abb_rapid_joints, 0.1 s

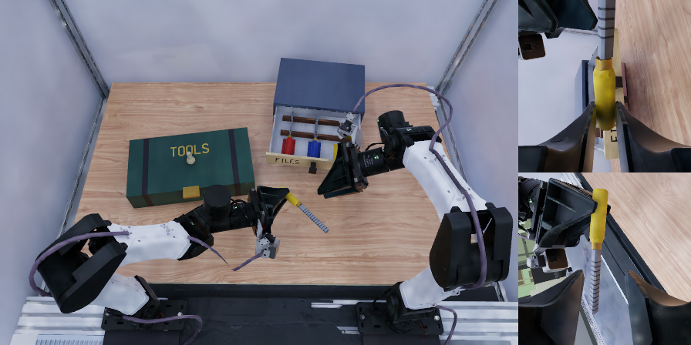R joints 7 89 71 -60 -62 -2, 243 -125 211, -1 89 -46, 27 -44 -86, 41. L joints -49 81 28 43 26 79, 240 -29 178, 25 -96 -15, -30 7 -95, 18. Camera -176 13 974, 52 2 -85, 1 -100 -1
T_ROB_R: MoveAbsJ [7.1,88.7,71.0,-60.2,-62.1,-1.9], vmax, fine, tool0;
T_ROB_R: g_MoveTo 40.6;
T_ROB_L: MoveAbsJ [-48.6,80.6,27.8,43.1,26.4,78.9], vmax, fine, tool0;
T_ROB_L: g_MoveTo 17.5;

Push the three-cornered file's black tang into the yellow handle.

T_ROB_R: MoveAbsJ [3.3,82.2,61.4,-38.2,-66.5,15.1], vmax, fine, tool0;
T_ROB_R: g_MoveTo 40.4;
T_ROB_L: MoveAbsJ [-47.7,79.1,29.9,42.6,26.7,51.8], vmax, fine, tool0;
T_ROB_L: g_MoveTo 0.0;
